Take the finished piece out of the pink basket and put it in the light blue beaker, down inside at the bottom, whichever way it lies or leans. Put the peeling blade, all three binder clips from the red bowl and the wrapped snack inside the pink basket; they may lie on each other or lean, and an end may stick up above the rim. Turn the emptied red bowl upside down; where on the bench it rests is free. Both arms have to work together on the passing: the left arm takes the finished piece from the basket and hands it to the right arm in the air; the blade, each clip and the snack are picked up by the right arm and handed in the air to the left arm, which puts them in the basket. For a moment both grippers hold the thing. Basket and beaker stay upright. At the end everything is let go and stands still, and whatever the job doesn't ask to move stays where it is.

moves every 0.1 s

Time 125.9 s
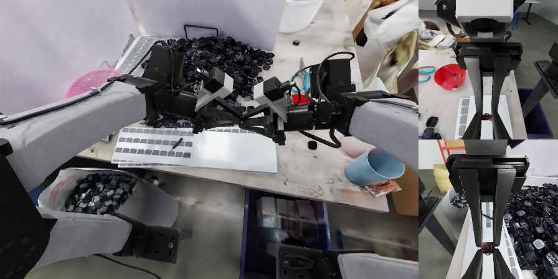C564 R512595305406531513513500599014 L510593306594532487487498401015

hold
hold
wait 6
R500500500500500500540
R500500500500500500540
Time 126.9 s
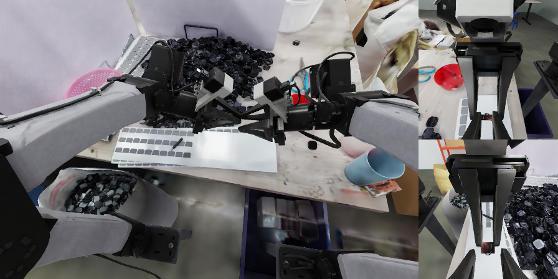C564 R512595305406531513513500599042 L510593306594532487487498401015

R500500500500500500531
R500500500500500500510
R500500500500500500505
hold
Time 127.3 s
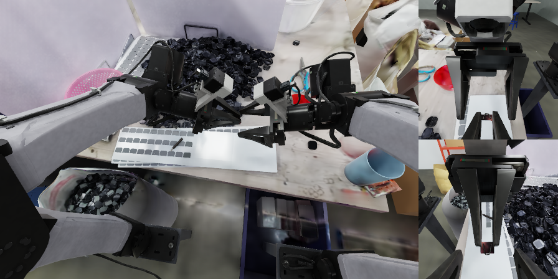C564 R512595305406531513513500599062 L510593306594532487487498401015

hold
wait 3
R503501500 L494497501
R506502499 L487495503
R515505499499500498500 L468495511497497505500
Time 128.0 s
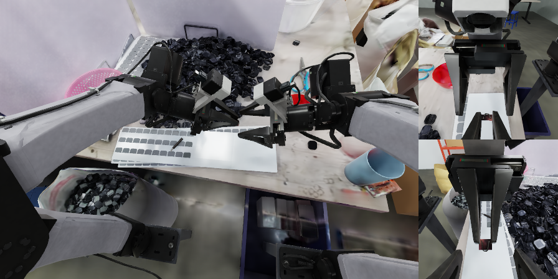C564 R512596304406532512513500599062 L507594306593533487487497401015

R522507500498500496500 L451492521495495510500
R529509505495500490500 L438496528490491517500
R531511510492500483500 L432511525482490523500
R531515510488500478500 L429522520476487526500
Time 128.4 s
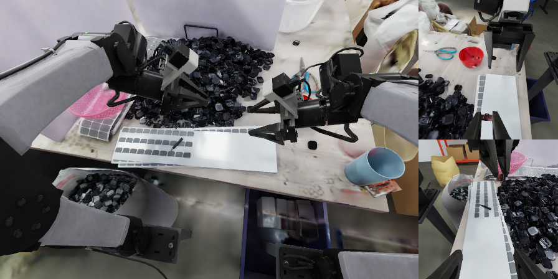C564 R518596306408538512514501599062 L491588317590543498499496400015

R532519506485501475500 L428522518475486527500
R533521504483502474500 L428520519476484527500
R535523504482503473500 L428518521478482526500
R536523505482503473500 L427519523479480525500
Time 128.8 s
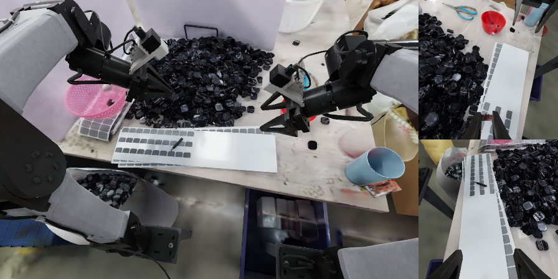C564 R526599310422563509517508598062 L465590327574567506524483404014

R537522505482504473500 L425521524478477524500
R537522505482505473500 L424521526479474523500
R538521504482506472500 L424521527481472522500
R538521505482507472500 L424521527483470521500
